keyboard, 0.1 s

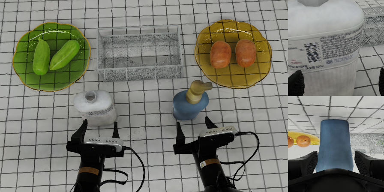R 137 848 225, -17 41 90, -98 -1 -19, 74. L -115 818 211, 10 34 93, 99 0 -11, 74. Camera 943, 0 94 34, 100 0 0

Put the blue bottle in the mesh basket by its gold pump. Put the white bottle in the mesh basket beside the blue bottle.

R> d4 r13 w3 i2 q3 L> a4 r19 w1 i3
